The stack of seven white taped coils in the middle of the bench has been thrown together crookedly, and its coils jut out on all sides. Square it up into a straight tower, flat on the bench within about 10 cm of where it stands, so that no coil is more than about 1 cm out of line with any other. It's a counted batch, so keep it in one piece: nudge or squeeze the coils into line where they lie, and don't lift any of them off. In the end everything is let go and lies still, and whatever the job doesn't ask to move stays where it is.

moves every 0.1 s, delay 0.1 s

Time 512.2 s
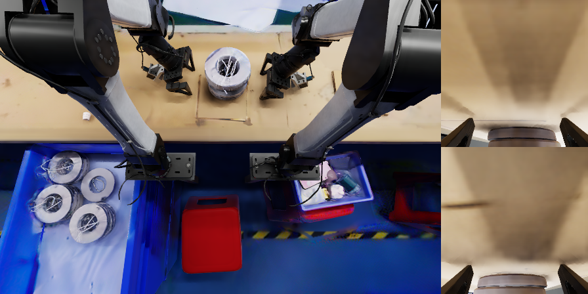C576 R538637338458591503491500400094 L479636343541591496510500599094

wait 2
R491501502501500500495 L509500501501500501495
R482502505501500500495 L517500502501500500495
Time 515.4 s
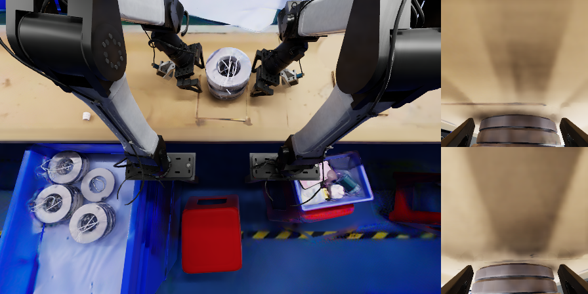C576 R531634340459591503490499400093 L487633344540592495510501599094

R507481498500500494500 L494480500501501505500
R505488498500500495500 L496486500502500504500
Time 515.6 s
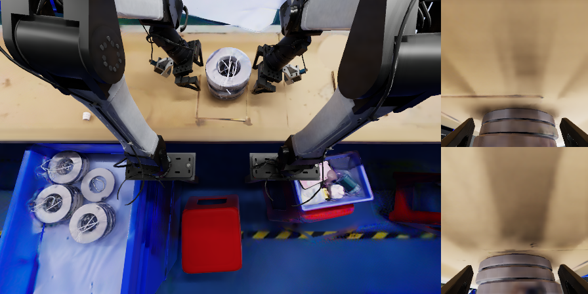C576 R531632339460592503491499400093 L486631344538592494510502599094

R504490500501500496500 L497488501502500504500
R503490503502500497500 L498489503503500503500
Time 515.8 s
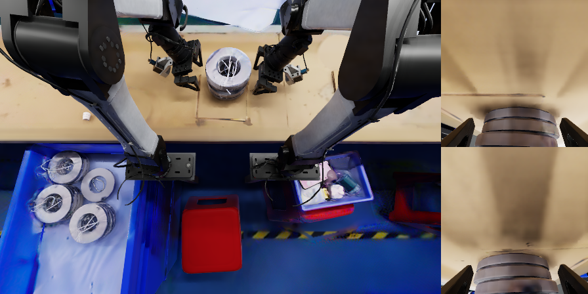C576 R532632338461592501491498400093 L486631344538592494510502599094

R503490504502500497500 L498489503503500502500
R502490504502500498500 L498489504503500502500
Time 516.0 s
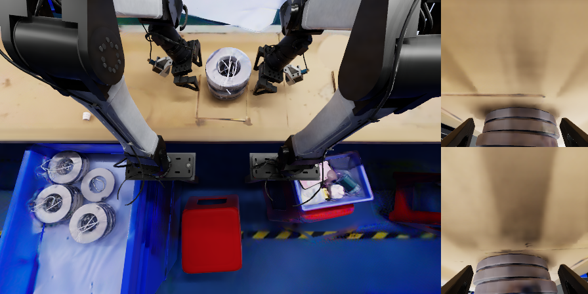C576 R532632338461592501491497400093 L485631343537593494510503599094

R502490504502500498500 L499490504503500502500
R502491504502500498500 L500493503
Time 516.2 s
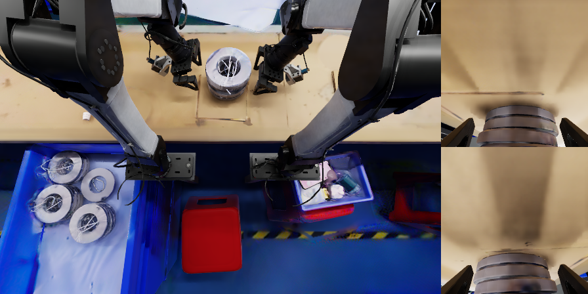C576 R532630339461592502491498400093 L485629344536593496510501599094

R502494502 L500497501
R501498501
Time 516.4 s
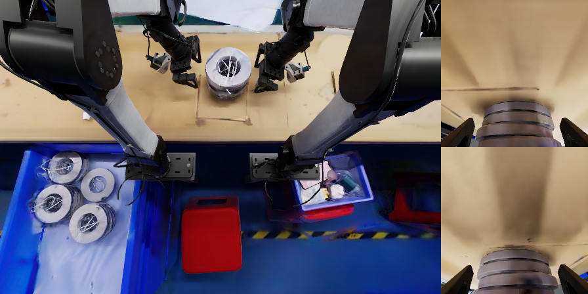C576 R532629340462593503491500400093 L485628344536593496510500599094

hold
hold
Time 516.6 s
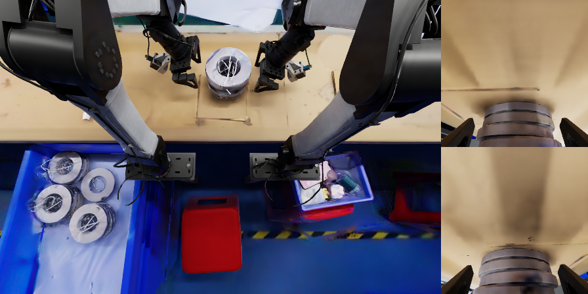C576 R532629339463593503491499400093 L485628344536593496510500599094

hold
hold
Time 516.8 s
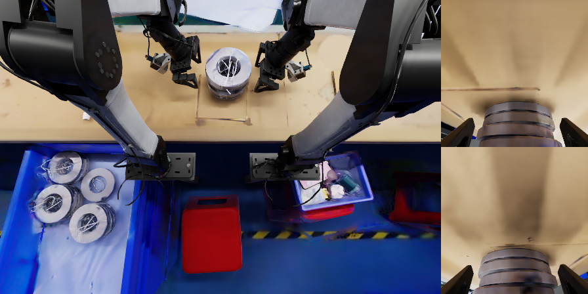C576 R532629339463593503491499400093 L485628344536593496510500599094

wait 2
R490500499500500500495 L507500499499500500495
R480500499499500500495 L515501496499500500495
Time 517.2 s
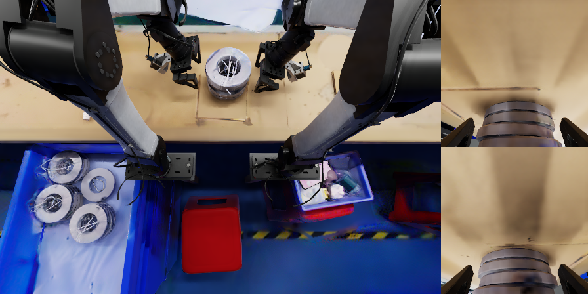C576 R532629339463593503491499400092 L485628344535593496510500600092

R473499500500500502495 L522500494498501498495
R472498502501500504500 L525500494498501496500
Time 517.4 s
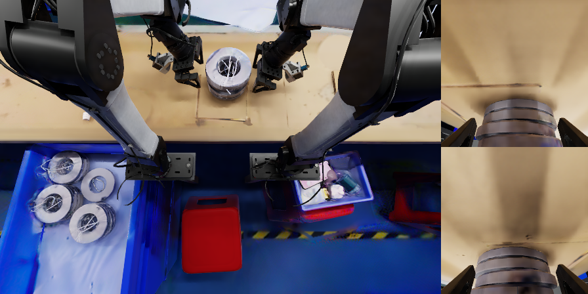C576 R528629338464593501493498400088 L489628343535594495512501599088

R475496506503500507500 L525498497499501493500
R475494507503499510500 L527495499499501489500
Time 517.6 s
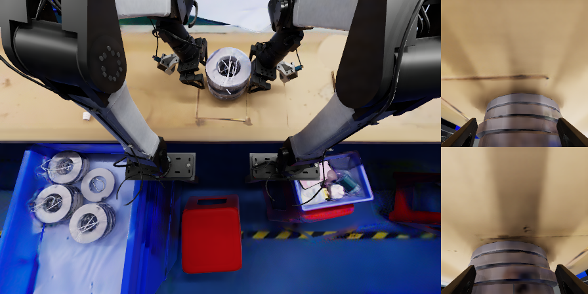C576 R526629338463593501492498400088 L492627342536593494512502599087

R470491507504497513500 L530493499500503487500
R465488507505495516500 L538490498500505484500
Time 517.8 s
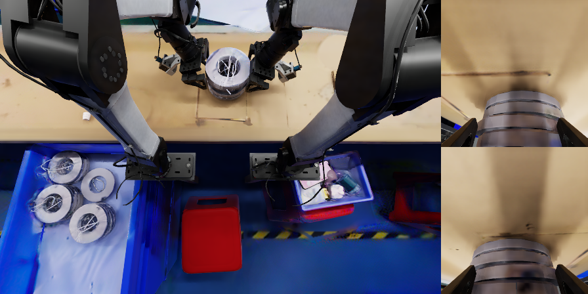C576 R525629339462593502491499400088 L492627342536593494510502599087

R468488506504495515495 L535490498501506484495
R469488506505495515495 L534490498501506484495
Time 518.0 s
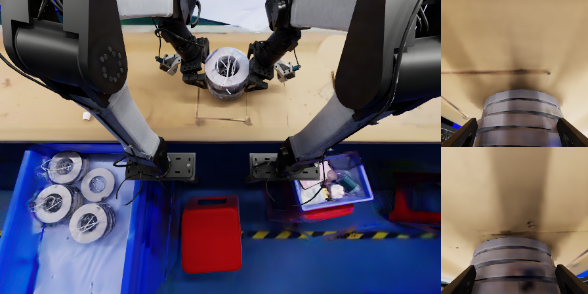C576 R524629339462593503491499400086 L493627342536593494510502599086

R470488506505495516490 L534490498501506484490
R471488505505494516490 L533490498501506483490
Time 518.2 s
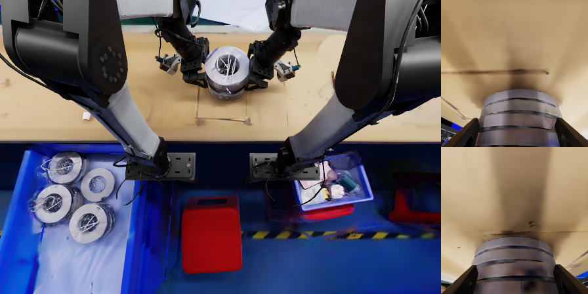C576 R524629340462593503490499401081 L493627343536593495510502600080

R472488504504494516490 L531490497500507484490
R473488505504494516490 L529491496500507484490
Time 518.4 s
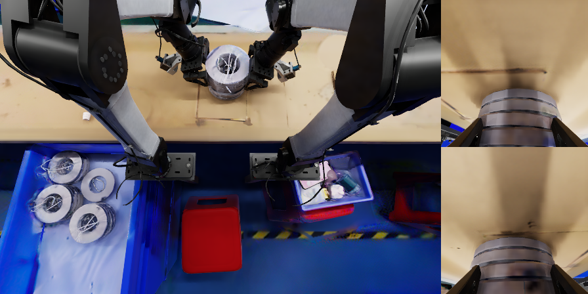C576 R525629339462593502490499400075 L493627343537593495509501600073

R473488505505494516490 L529491496500507484490
R472488505505494515490 L530491496500506484490
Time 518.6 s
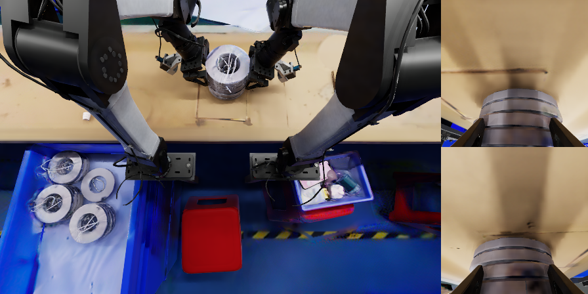C576 R525629339462592502490499400068 L493627343536593495510502599067

R471488505504494515490 L530491496500506484490
R471488505504495515490 L531491497500506484490
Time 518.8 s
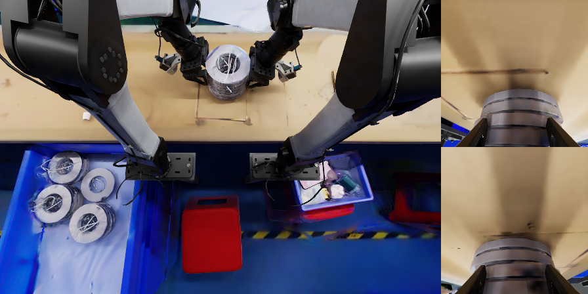C576 R525629339462593503491499400062 L492627343536593495510502599061

R470488505504495516490 L531491497500506483490
R469488505504495516490 L532491497500506483490
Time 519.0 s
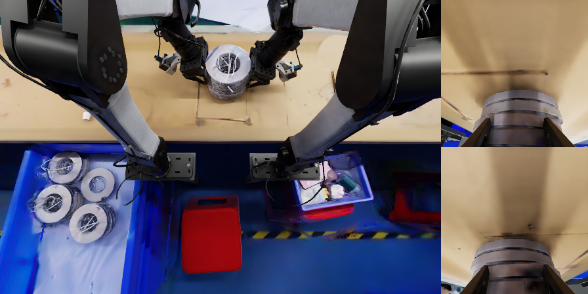C576 R526629339463593502491499400057 L492627343535593495510502599055

R468488505504495516490 L533491497500506483492
R467488505504495517493 L533491497500506482495
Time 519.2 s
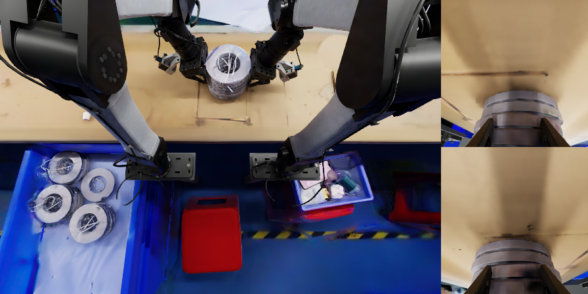C576 R526629339463593502491499400051 L492627343535594495510502599049

R467488506504495517500 L534491497500506482500
R466488505504494517500 L534491497500506482500
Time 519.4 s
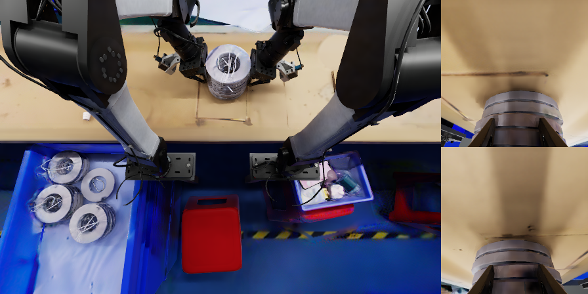C576 R526629339463593503491499400048 L492627343535594495510502599048

R466488505504494517500 L534491497500506482500
R477493503503496513500 L523495498500504487500
R487497501501498508500 L512499499499503492500
R498500498499499504516 L500502499499501496516
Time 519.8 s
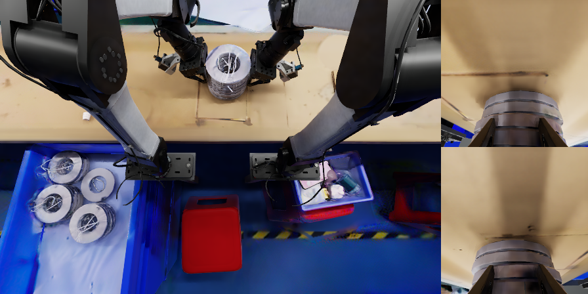C576 R526629339463593503491499400048 L492627343535594495510502599048

R509504496498501500517 L488506500499500501517
R520499496499501499540 L478500503501500500539
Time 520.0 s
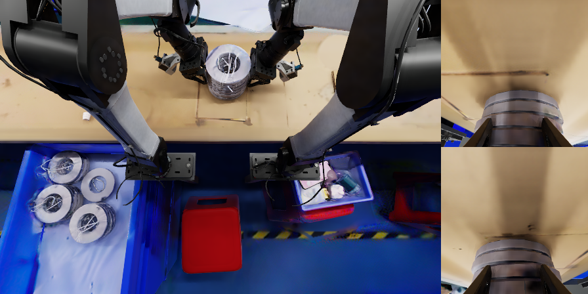C576 R526628339462593503491499400063 L492627342536593494511502599064

R529493495500500499531 L469495504502500500530
R534479494501499499516 L463481503501500501515
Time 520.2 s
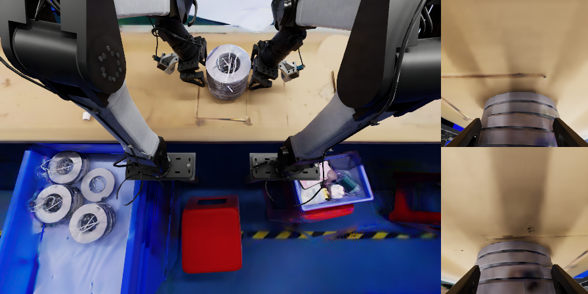C576 R530628339463593503489498401093 L488627344536593496509501600094

R534466493 L464468501
R527457494501497499500 L470459500501503501500
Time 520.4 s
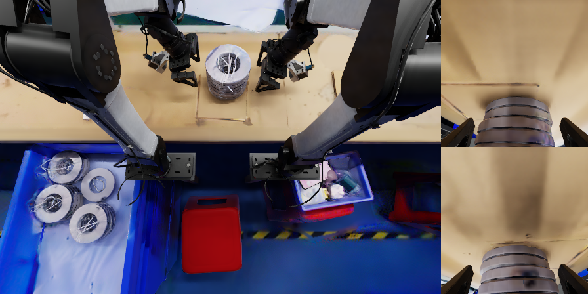C576 R536624339463593505488500401093 L482622345535593497507500600094

R521456492499497498500 L475457496500504501500
R512467488497496498500 L484468491497504502500
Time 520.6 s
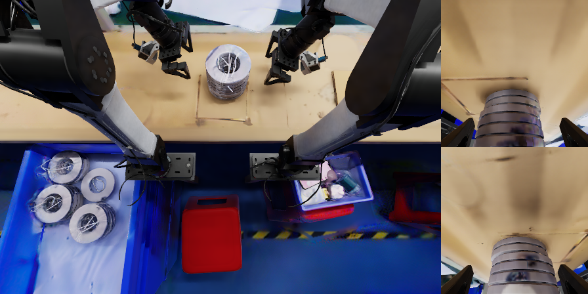C576 R540616341464593507488503401093 L478614347536593500508497600094

R507478486496497499500 L489479488496503502500
R503490486495498499500 L493491488495503502500
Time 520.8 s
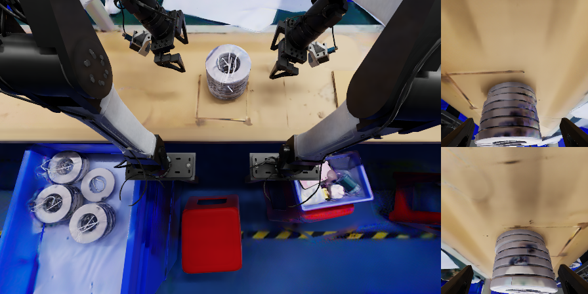C576 R541611340465593506489503401093 L477610347535594500509497600094

R502496490496499500500 L494498490496502501500
R502498494 L495500494
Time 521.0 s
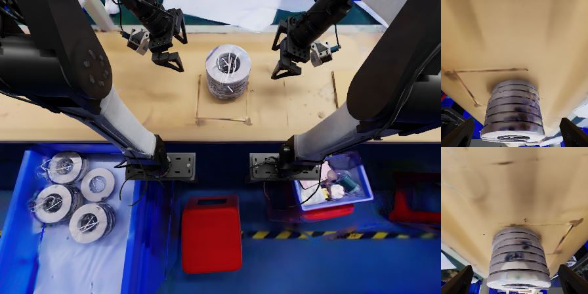C576 R541610338465593504490500401093 L477609345534594497510499600094

R502499497 L495501497
R502499498 L496501498
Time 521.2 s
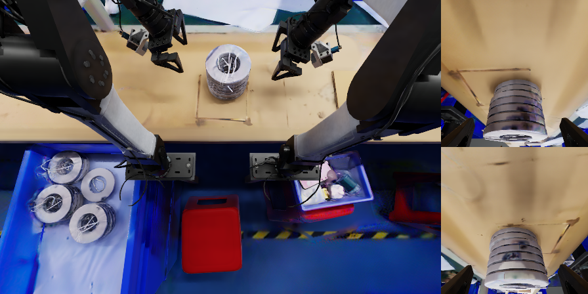C576 R541610338465593503490499401093 L477609345534594496510500599094

R502499499 L496501499
L496501499
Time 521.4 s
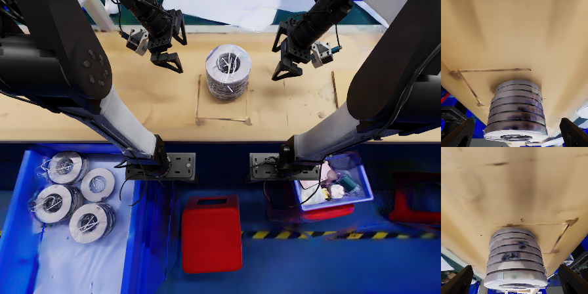C576 R542610337465593503490499400093 L476609345534594496510500599094

L498501499
hold
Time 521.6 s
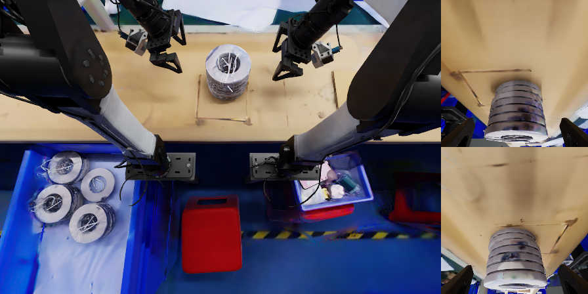C576 R542610337465593503490499400093 L476609345534594496511500599094

hold
hold
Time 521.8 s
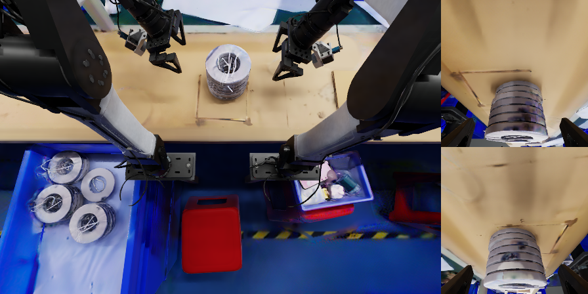C576 R542610337465593503490499400093 L476609345534594496511500599094

hold
hold
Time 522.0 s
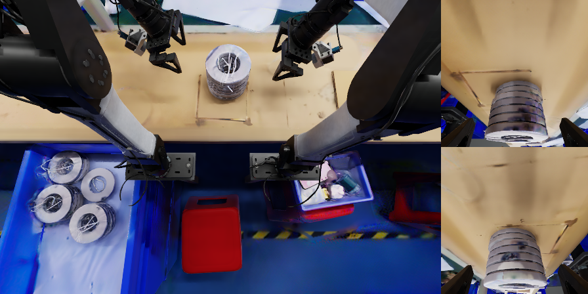C576 R542610337465593503490499400093 L476609345534594496511500599094

hold
hold
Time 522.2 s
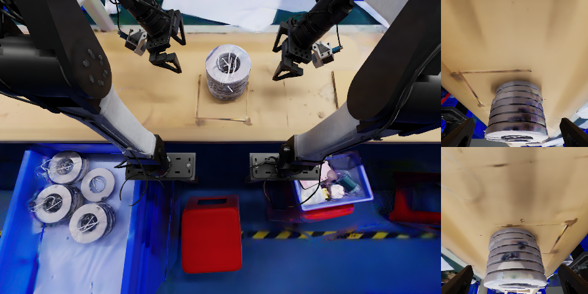C576 R542610337465593503490499400093 L476609345534594496511500599094

hold
hold
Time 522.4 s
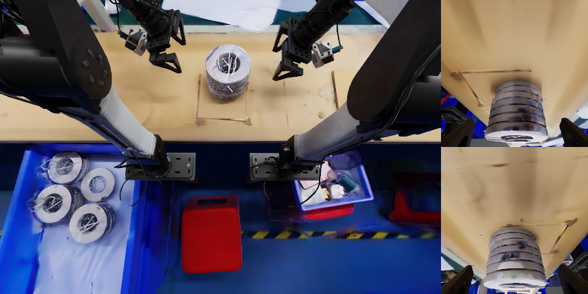C576 R542610337465593503490499400093 L476609345534594496511500599094

hold
hold
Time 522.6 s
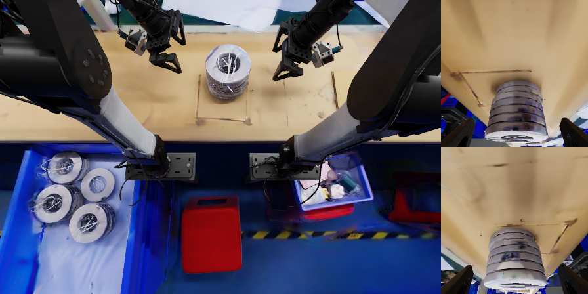C576 R542610337465593503490499400093 L476609345534594496511500599094

hold
hold
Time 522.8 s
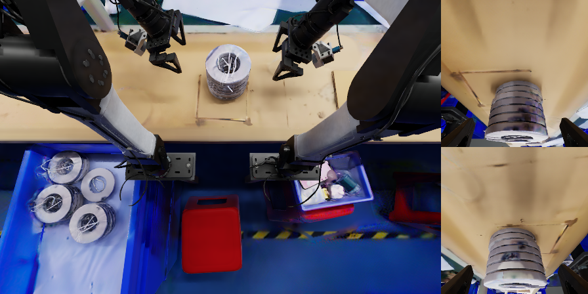C576 R542610337465593503490499400094 L476609345534594496511500599094

done
